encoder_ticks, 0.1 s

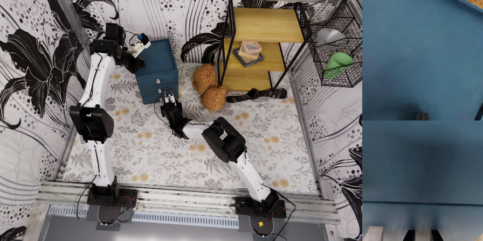R joints 48 144 91 31 31 10, 484 114 34, 91 27 -31, 29 -96 2, 13. L joints -1 125 134 -69 26 33, 520 223 238, 45 -42 -79, -67 -74 1, 0. Camera -87 18 922, 45 3 -89, 6 -100 0
2599,3686,3086,2403,2401,2165,13,2039,3472,3577,1267,2341,2421,0

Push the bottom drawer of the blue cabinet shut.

2597,3685,3090,2415,2399,2162,13,2039,3491,3565,1225,2326,2420,0
